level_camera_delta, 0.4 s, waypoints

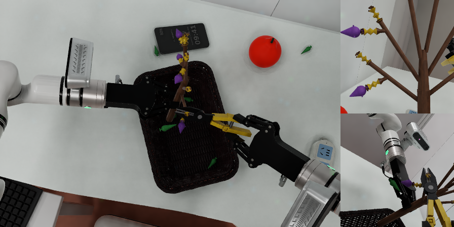R 122 711 151, -71 36 60, 31 -61 73, 30. L 6 784 225, 98 17 -4, 0 -20 -98, 15. Camera 1005, 0 97 24, 100 0 0

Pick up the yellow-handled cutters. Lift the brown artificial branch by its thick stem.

R500500500500500500470 L500500500500500500485
